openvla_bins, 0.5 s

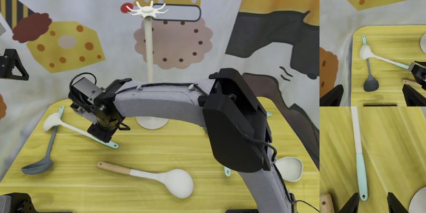R -184 78 562, -33 35 87, 43 -77 47, 44. L -381 -76 403, 1 27 96, 100 0 -1, 92. Camera 552, 0 -67 -75

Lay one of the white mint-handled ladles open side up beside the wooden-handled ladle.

117 134 132 127 124 123 121 128 128 128 128 128 128 255
